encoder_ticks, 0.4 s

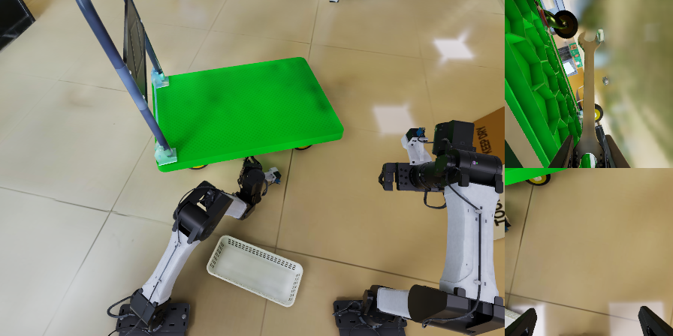R joints -14 78 97 -83 -7 -11, 280 -358 307, 45 1 -89, -3 -100 -3, 95. L joints -38 143 79 53 -42 98, 533 34 52, 99 7 -14, -16 25 -95, 30. Camera -98 38 931, 56 -2 -83, -2 -100 1
1891,2932,3152,1102,1969,1926,95,1615,3679,2949,2652,1572,3159,30

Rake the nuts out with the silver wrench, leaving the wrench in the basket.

1891,2932,3152,1102,1969,1926,95,1640,3631,2867,2711,1764,3215,0
